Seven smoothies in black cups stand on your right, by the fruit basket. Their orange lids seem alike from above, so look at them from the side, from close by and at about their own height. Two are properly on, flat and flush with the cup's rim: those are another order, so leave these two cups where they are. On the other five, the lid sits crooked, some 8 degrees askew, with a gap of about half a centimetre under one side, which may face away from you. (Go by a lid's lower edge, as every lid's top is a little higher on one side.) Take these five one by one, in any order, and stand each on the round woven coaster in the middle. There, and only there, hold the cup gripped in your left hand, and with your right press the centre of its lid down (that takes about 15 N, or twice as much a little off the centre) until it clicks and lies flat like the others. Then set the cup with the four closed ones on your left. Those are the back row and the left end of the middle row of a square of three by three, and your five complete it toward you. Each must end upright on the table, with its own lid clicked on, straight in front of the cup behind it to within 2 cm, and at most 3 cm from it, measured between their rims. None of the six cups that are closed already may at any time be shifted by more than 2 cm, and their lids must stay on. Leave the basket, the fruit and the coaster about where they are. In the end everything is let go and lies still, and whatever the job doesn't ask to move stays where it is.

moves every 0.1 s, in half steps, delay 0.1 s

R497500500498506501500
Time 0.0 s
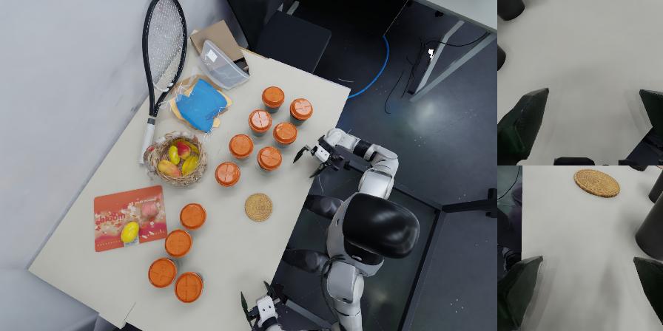C574 R553731311435542436425482564082e617699312 L504729208459556572591522535082e569697180

R493498501497512500500
R490498501493522501500
R487496503493528501500
R483494504493534504500
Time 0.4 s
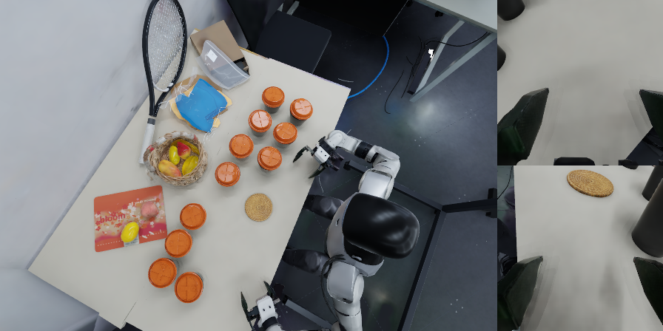C574 R552731311430540441431484571082e619699311 L504729208459556572591522535082e569697180

R480494504493538504500
R478494505491540505500
R478494505491542505500
R478494505491542505500
